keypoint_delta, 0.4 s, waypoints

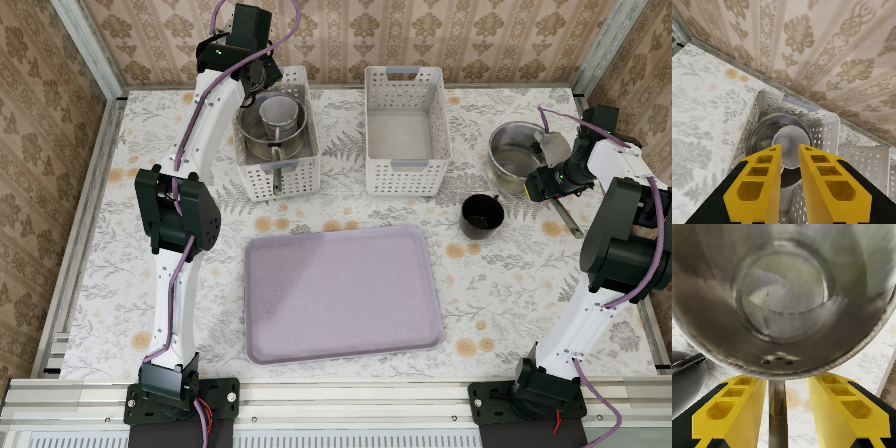R 430 895 576, -9 94 32, 95 -1 30, 39. L -167 747 743, -8 75 66, 87 -27 41, 16. Camera 956, 0 88 48, 100 0 0

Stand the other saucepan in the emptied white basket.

R497520495494500492502502496 L500500500496501498504499502
